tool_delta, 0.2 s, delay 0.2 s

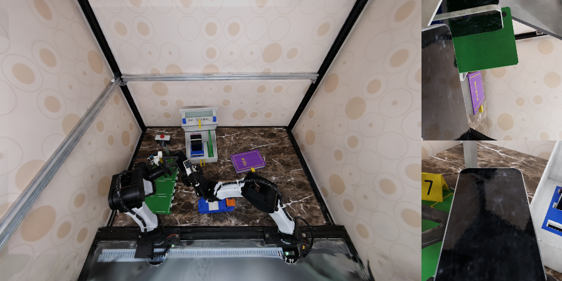R -131 789 446, -52 33 79, 83 -3 56, 71. L -191 743 467, 81 4 59, 13 -98 -12, 95. Camera 887, 0 76 64, 100 0 0

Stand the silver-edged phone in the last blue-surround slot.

R529511490499507504489 L500500500500500500500
